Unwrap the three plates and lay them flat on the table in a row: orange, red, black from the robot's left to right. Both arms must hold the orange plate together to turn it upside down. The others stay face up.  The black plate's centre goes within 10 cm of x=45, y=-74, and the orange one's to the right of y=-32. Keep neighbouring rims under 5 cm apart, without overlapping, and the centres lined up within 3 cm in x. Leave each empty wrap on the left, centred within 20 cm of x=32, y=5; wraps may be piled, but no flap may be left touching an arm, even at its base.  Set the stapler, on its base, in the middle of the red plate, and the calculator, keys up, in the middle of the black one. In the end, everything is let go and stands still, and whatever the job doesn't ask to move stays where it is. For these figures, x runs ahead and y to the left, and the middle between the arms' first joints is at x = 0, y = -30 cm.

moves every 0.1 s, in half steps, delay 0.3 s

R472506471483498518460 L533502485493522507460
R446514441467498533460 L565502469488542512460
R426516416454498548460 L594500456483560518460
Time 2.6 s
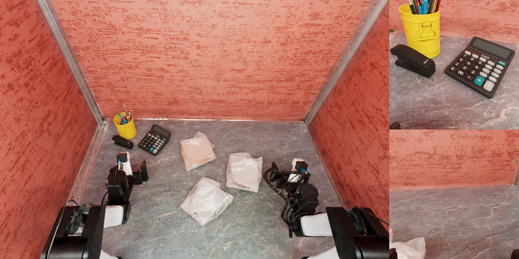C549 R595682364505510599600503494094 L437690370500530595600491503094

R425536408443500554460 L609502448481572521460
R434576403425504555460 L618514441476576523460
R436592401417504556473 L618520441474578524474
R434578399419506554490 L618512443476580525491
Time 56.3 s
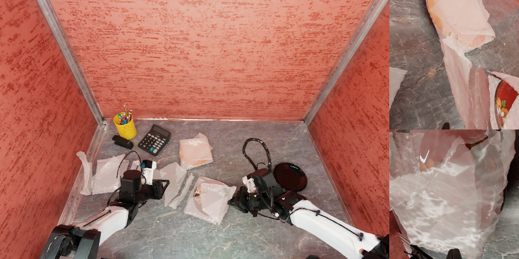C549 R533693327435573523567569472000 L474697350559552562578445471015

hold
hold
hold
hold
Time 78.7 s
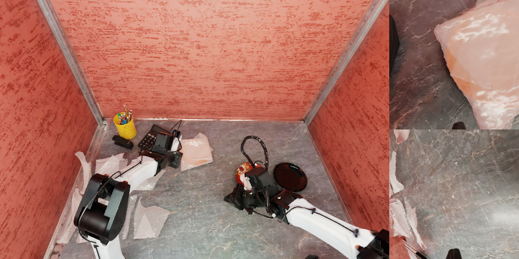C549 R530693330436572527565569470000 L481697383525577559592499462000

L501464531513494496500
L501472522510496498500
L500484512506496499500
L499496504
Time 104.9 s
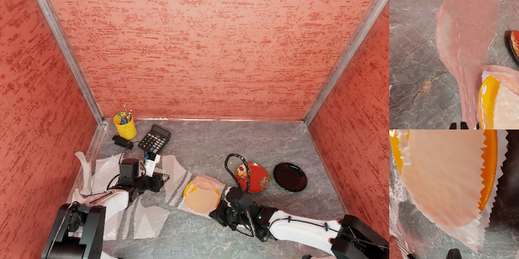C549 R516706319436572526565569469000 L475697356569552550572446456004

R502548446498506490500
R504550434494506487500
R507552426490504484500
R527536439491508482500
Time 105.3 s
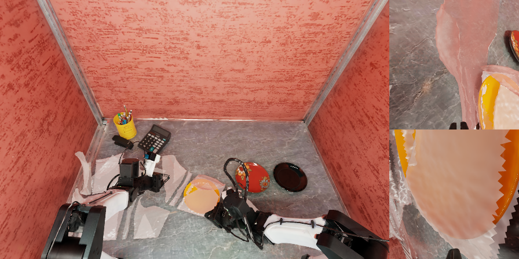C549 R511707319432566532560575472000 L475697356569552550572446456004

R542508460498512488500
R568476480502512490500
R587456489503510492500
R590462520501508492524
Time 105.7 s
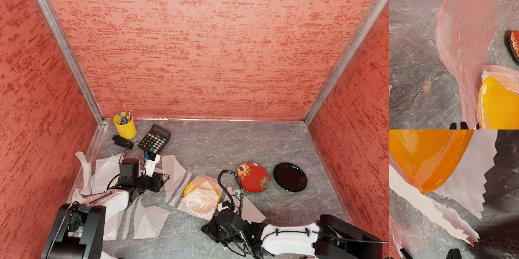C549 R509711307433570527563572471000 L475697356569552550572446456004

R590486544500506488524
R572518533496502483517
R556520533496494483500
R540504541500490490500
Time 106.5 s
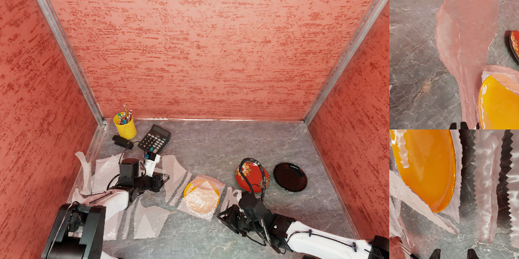C549 R526702318437570533562571466023 L475697356569552550572446456004

R520500527501492496500
R515500519501492496500
R511508510501492496500
R505516505501494496500
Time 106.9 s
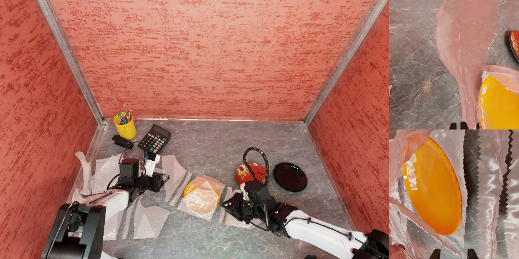C549 R530701326437571533562571466023 L475697356569552550572446456004

R504522501501496496500
R501520504
R501516508
R501518508
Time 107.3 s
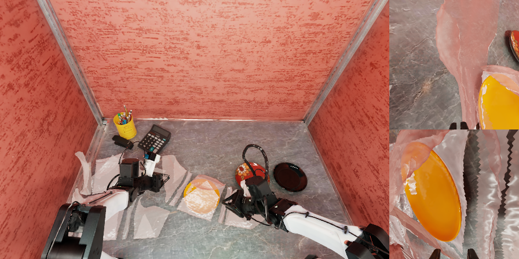C549 R531702328437571530563570467023 L475697356569552550572446456004

R503516505
R506510503
R508506499
R509508497
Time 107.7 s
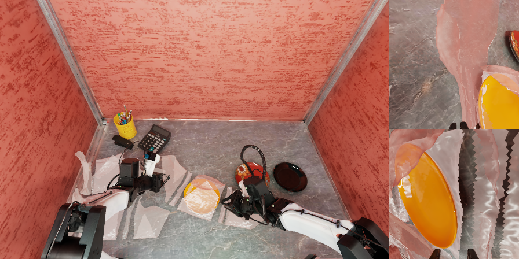C549 R530704329437572530564570467023 L475697356569552550572446456004

R509508497
R509508495
R509510495
R507508495
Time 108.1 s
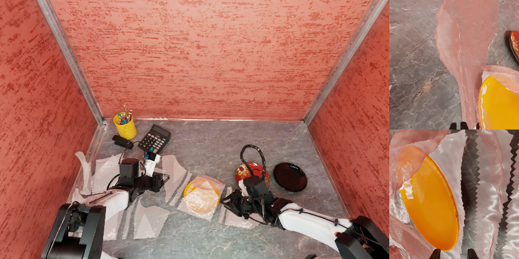C549 R530704330437571531563570468023 L475697356569552550572446456004

R504504499
hold
hold
hold
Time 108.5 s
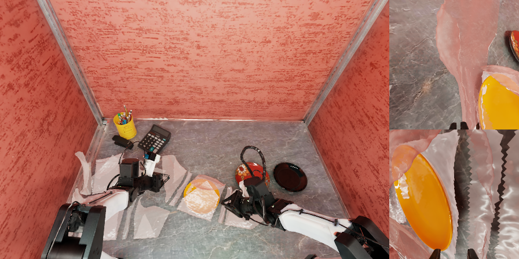C549 R531705330437572530564570468023 L475697356569552550572446456004

hold
R489504506
R478510513
R467518519
R464520523
R466506523
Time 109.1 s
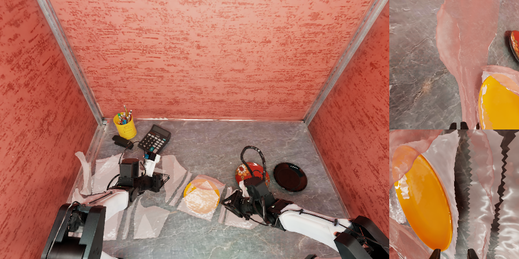C549 R531706330437571531564570469023 L475697356569552550572446456004

R468498525505502505500
R472498524505502505500
R472502522
R473504518
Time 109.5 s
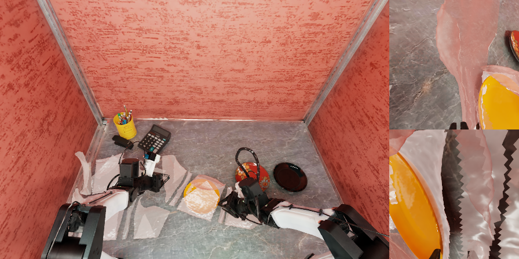C549 R528710331438573528565568467023 L475697356569552550572446456004

R478502515
R482498511
R486496510
R489496508500504500477
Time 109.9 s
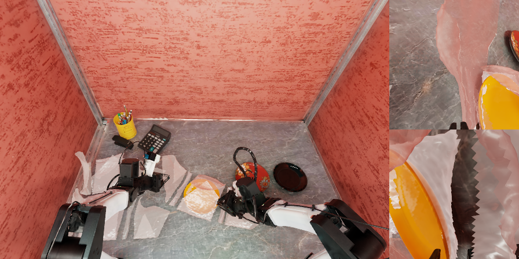C549 R525712333437571529564570469023 L475697356569552550572446456004

R489496508500502500477
R489496508500502500491
R493502503
R496500501
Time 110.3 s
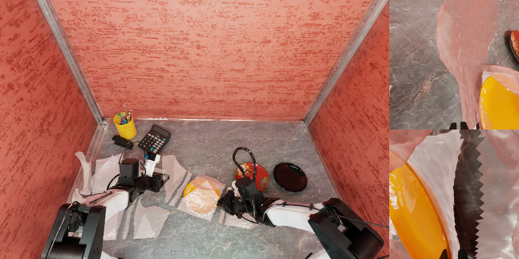C549 R525712333436571530564570469009 L475697356569552550572446456004

hold
R500492500
R500486498
R500486498
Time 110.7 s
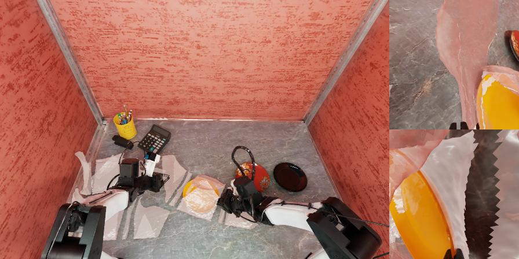C549 R523711334437571531564570469003 L475697356569552550572446457004

R500488498
R500488498
R500488498
R500488498
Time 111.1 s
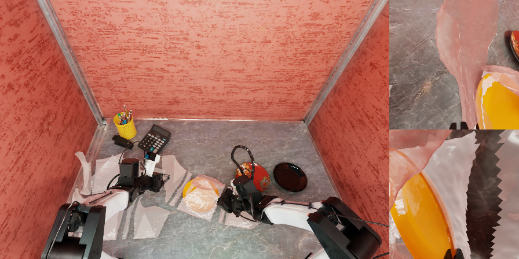C549 R523711334437572530564570468003 L475697356569552550572446457004

R500488498
R500488498
R500490498
R498490502
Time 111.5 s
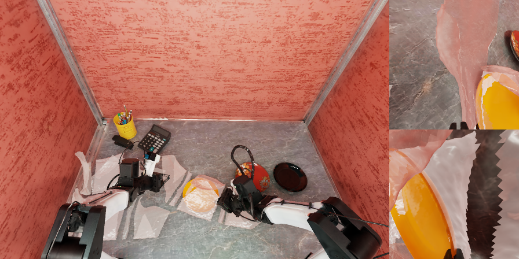C549 R523711334437572530564569467003 L475697356569552550572446457004

R497492504
R497494504
R497496504
R497496504
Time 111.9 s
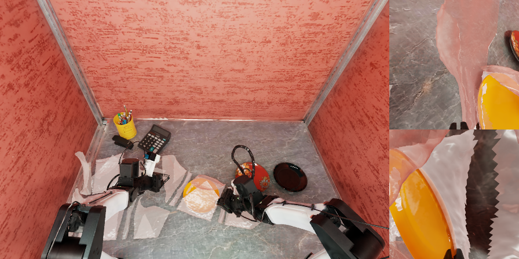C549 R524710334438572530565569467003 L475697356569552550572446457004

R497496504
R497496504
R500496502
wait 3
R502504498
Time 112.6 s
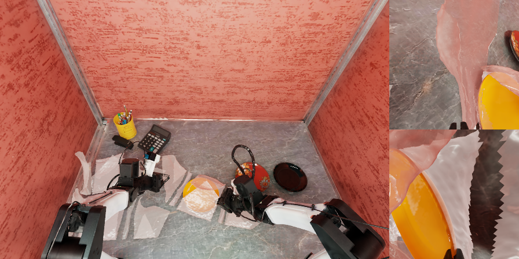C549 R524710334437572530564570468003 L475697356569552550572446457004

R502504498
R502504498
R502504498
R502504498
R502504498
R517502480 L478498501503504507497
R532502460 L457494504508508511497
R551498445 L445492500513506522497
R557492442 L447490490516504531497
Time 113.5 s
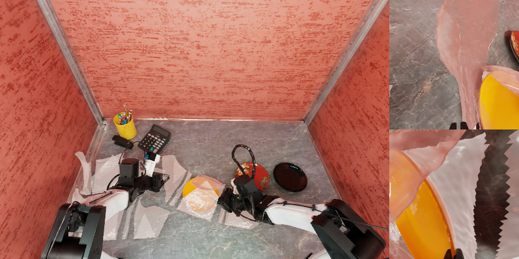C549 R524709334437571531564570468003 L475697356569552550572446456004

R548496453 L465494480514506528497
R557496456 L470488483517502533497
R565492457492498497498 L470492485519498537497
R565492457492498497498 L472496486515496535497
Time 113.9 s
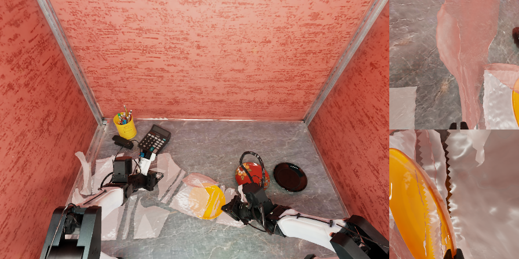C549 R530708326436570532563571470003 L468695357566554552575456450004

R553478472493488495498 L479500481516496539497
R541474484493478493498 L484508475518496543497
R539466496491470493498 L495514469519496547497
R532448503497466495498 L499516469521494550497
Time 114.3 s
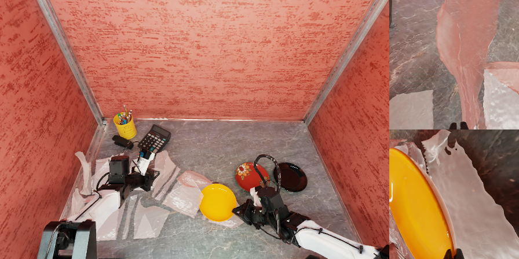C549 R540704322437569536562572470003 L465690358558556559580475445004

R524442502498462498498 L502518472524490552497
R517450494496460497498 L502520476526488553497
R505458497494456497498 L499518480531486551497
R494460501494454497498 L496516485533484551497
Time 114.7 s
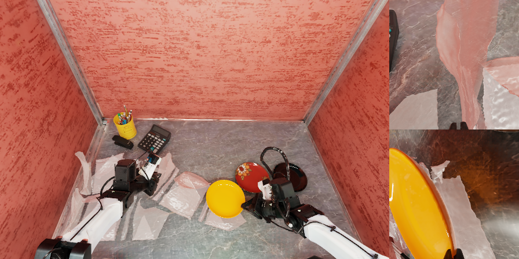C549 R548697326437571533567570476003 L467689354548560564581499441004

R474462508496452497498 L492494489535484550497
R463462515498450500498 L490472488535484550497
R458468512498454500498 L466444495527484536497
R458474510498458502498 L445428500518484525497
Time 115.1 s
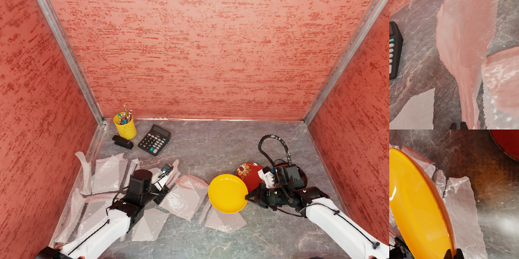C549 R550689331436573524573568491003 L473691350534560572576527441004

R457478504496460501498 L431422502507484517497
R468484495493470503498 L445442502502488512497
R468482499493470503498 L436470494497494510497
R465482501491470503498 L419500490493496509497
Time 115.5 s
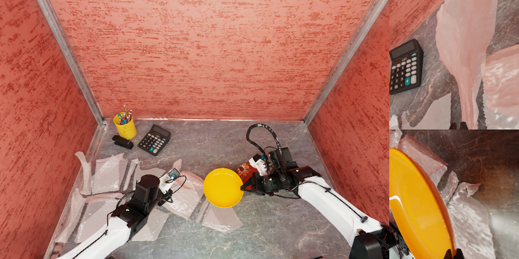C549 R545684337434574515575565509003 L473682349525553581571546448004

R458476510494466501498 L403502487491498507497
R465484501491474503498 L437500486493504503497
R468486495491472503498 L448508482494510501497
R466486495490472502498 L446512484494512501497
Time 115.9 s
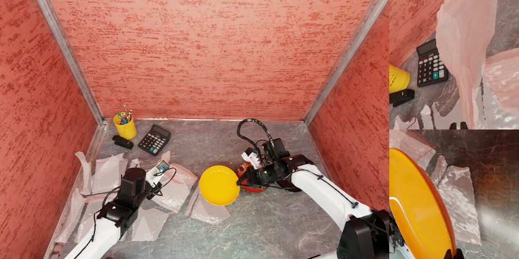C549 R541681341435575509575563521003 L461674351518552584573550453004

R461480506492468501498 L427512485496508499497
R468486497490474502498 L452510485498508500497
R471488494488474502498 L476528484498512500497
R473490492486474500498 L488544484496512499497
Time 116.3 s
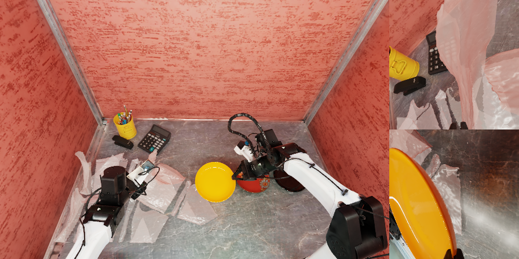C549 R537678345435576503573560532003 L448674350517553583572550453004

R468488497488474500498 L484556485496508497497
R471492494488476502498 L480556487
R480498483486482502498 L489540492
R489502480484488502498 L497532493
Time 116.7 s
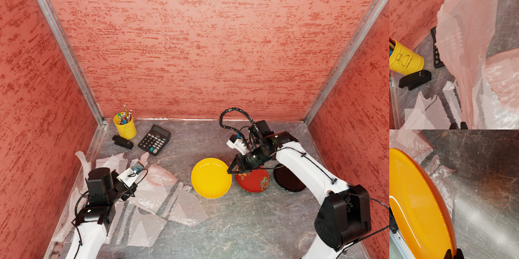C549 R533675350436577498569558543003 L442677349519553583571551451004

R491504476482492501498 L501530494
R491504476481494503498 L499534492
R491506478483496504498 L497534491
R491506480483498504498 L497534491
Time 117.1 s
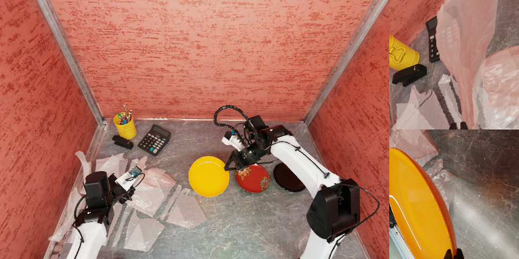C549 R531673351437578495566557549003 L440682349520553582570550450004

R491506482483498504498 L497534491
R493504483485498504498 L498534490494498497497
R494502487489498504498 L498530490494498497497
R497498491493500503498 L498528488492498497497
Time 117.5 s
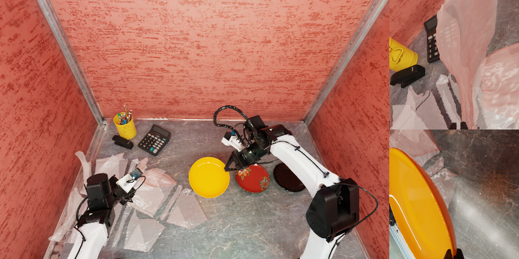C549 R531673350438578493566557548003 L440684349521552583569552450004

R497496495 L498526486492498497497
L498526486492498497497
L498526486492496497497
L498526486493496495497
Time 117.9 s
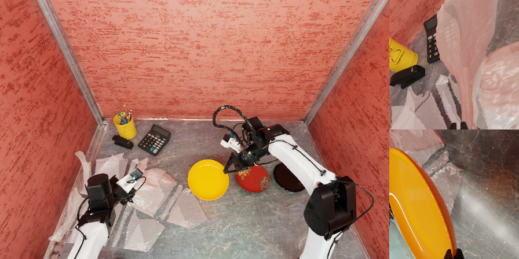C549 R530674348437577488565561545003 L440685350521552583569552450004

L498524488493496495497
L498516490495496495497
L497512491494496497497
L499512492494498497497
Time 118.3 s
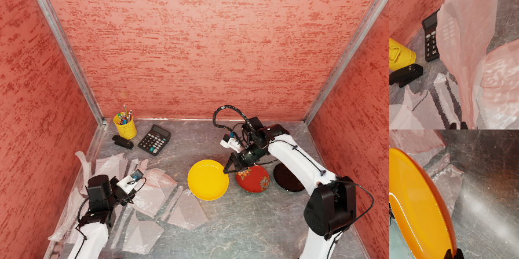C549 R530674348436576487565561545003 L440686349521552583569552450004

L499512492494498497497
L499512494494498497497
L501512494
L501512494
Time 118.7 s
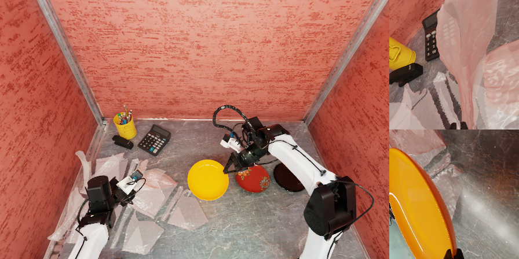C549 R530674348436576487565561545003 L440687349521552583570552450004

L501510494
L501510494
L501510494
L501510494
L501508496
L501508496
L501508496
L501506496
L500506498
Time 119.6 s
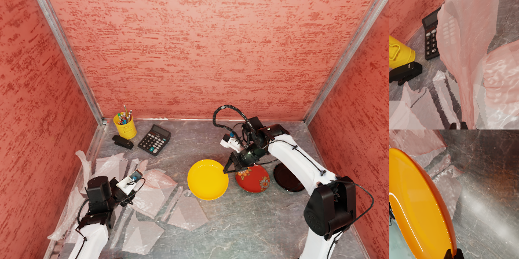C549 R529674348436576488565561545003 L440687349521552583570551450004

L500504498
L500504498
L500504498498500500516
L500504498498500500516
L500502500500500502512
L497470518513502506500
L496458526519502507500
L496460526519502507500
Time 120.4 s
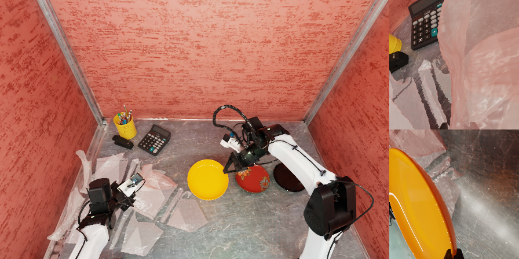C549 R529674348436576488565561545003 L440692345522559578572544447018

L489440494517502507500
L480424461515502506500
L487412439508502501500
L506422432493506495500
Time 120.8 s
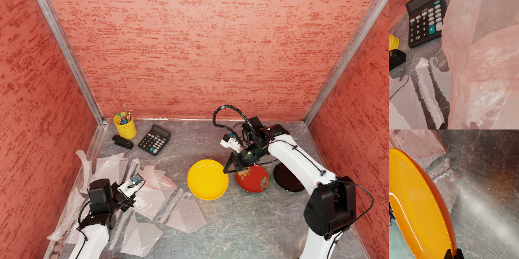C549 R529674348436576488565561545003 L440692345521559578572544447019

L541444444470512485500
L558456452455512479500
L572468464443510475500
L579474474435506472500
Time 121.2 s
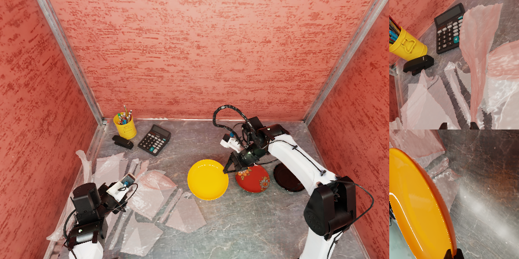C549 R529674348436576488565561545003 L436676339517552584572551454019

L579486484430498471515
L578492492428494471515
L583498500426492470509
L586500509426492470500
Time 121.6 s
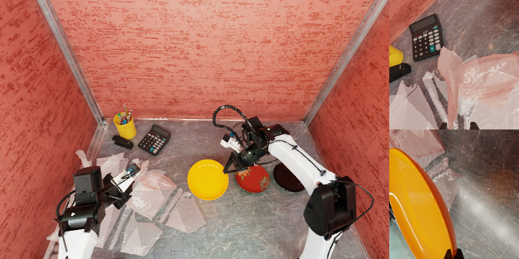C549 R530674348437576488565561545003 L448666337530566569572531438022

L591494514426494469500
L597492515426496467500
L603492512425496464500
L608488508423498464500
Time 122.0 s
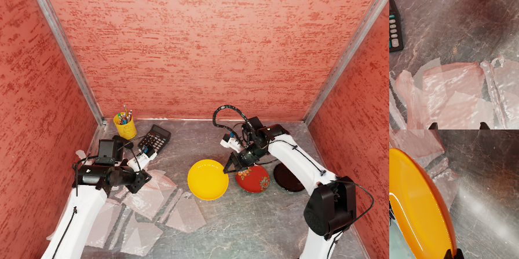C549 R530674348437576488565561545003 L461665342540582541574498433034

L609486504425500464500
L607488502425500464500
L593508484440500471500
L583526470453500479500
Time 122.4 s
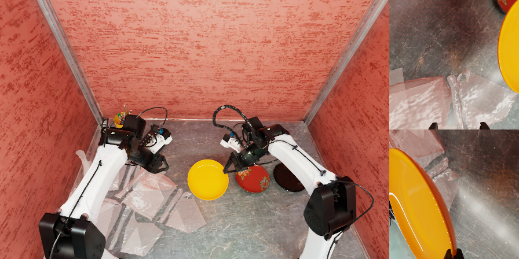C549 R530674348437576488565561545003 L476664350552584514572466439034

L554520462468500485500
L533510471479500491500
L517506482485498494500
L510506487489498494500
